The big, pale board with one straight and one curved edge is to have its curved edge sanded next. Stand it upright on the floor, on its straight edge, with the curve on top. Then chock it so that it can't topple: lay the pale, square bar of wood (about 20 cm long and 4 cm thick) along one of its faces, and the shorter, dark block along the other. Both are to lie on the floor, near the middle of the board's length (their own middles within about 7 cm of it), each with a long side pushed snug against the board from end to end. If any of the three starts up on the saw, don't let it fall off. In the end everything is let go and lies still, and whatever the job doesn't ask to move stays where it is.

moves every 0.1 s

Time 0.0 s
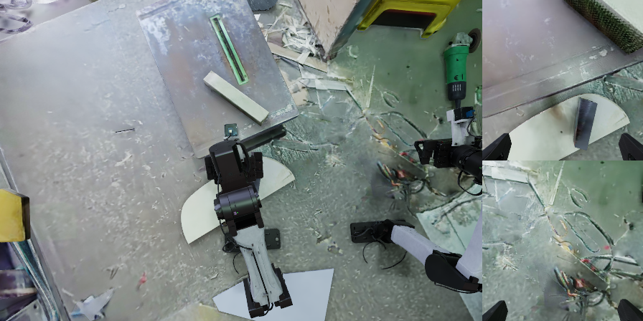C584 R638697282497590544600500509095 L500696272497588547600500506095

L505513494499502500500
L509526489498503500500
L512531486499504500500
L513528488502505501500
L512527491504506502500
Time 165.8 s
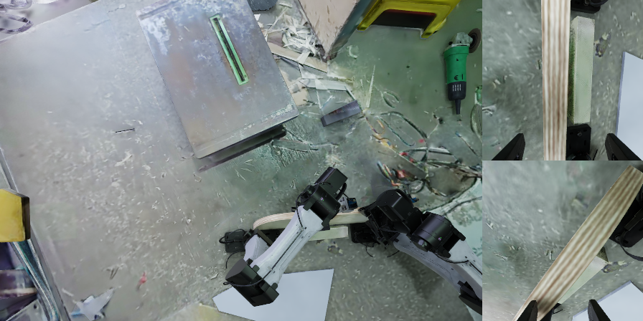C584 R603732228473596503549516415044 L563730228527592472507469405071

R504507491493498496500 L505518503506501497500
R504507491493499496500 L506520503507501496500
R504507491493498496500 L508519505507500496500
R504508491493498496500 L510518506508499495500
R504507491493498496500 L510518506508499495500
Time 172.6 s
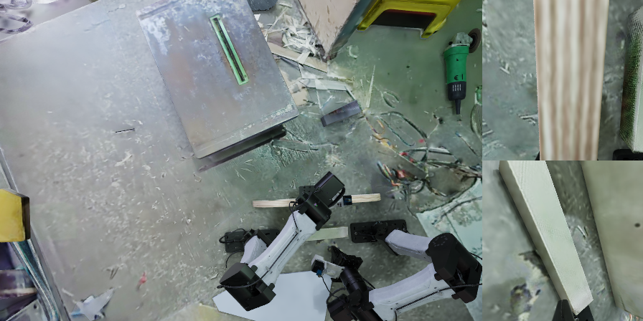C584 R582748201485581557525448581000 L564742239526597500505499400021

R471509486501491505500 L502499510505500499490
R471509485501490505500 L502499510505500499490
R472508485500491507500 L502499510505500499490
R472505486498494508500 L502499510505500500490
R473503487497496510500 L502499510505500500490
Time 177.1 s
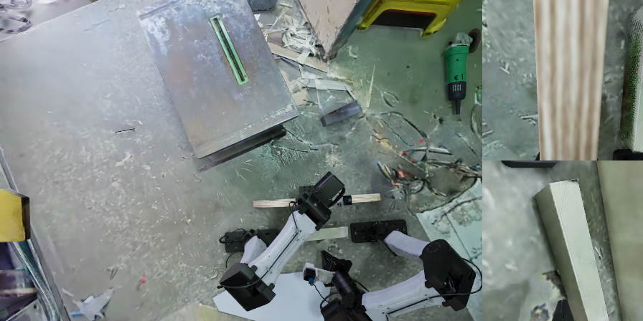C584 R575753197475580555519448583000 L564742239526597500505499400021

R501540503 L501500505505500500490
R501547503 L501500503504500500490
R498533502 L501501502504500500490
R497518502 L501501501504500500490
R497507503 L500502500503500500490
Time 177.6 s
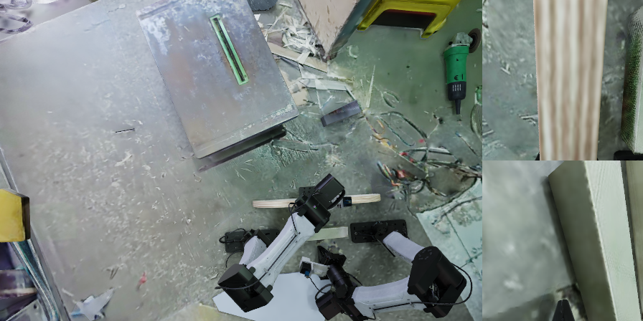C584 R575764198476579556519447583000 L564742239527596502505501400021

R499504506 L500502499
R501502513
R501501520
R501499526
R499499528
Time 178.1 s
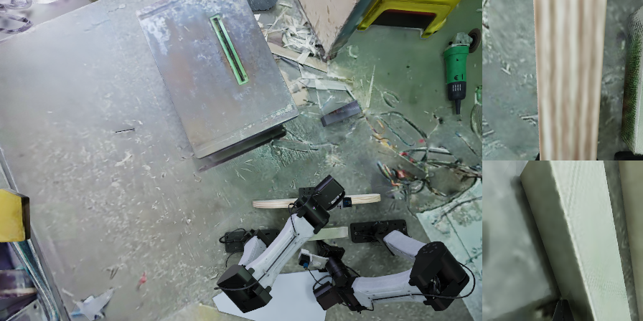C584 R574765205477580556520448583000 L564742239527596503505501400021

R498500528
R499501530501497499500
R499501531502497499500
R499501531502497499500
R499501530502496499500
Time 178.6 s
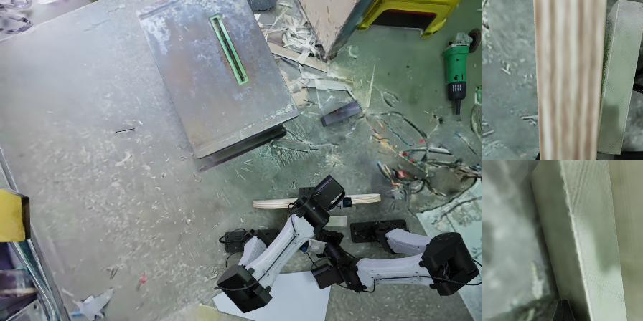C584 R574765217478580556521448583000 L564742239527596503505501400021

R498501529501496499500
R498500525501496499500
R497500521501496500500
R498502517501496500500
R497502515500496500500
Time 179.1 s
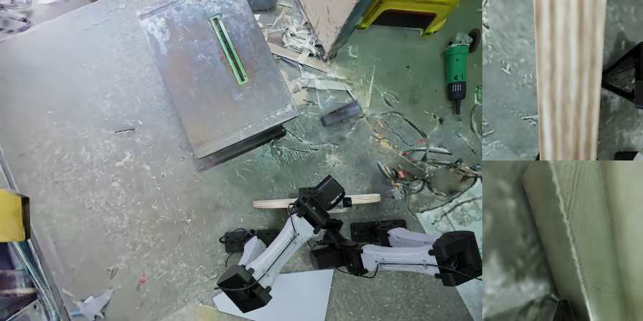C584 R574765227478580556519447583000 L564742239527596503505502400021

R497502514
R497501517
R498501516503500502500 L500502499
R499500516504502502500 L500502498
R500499516505503502500 L501502497
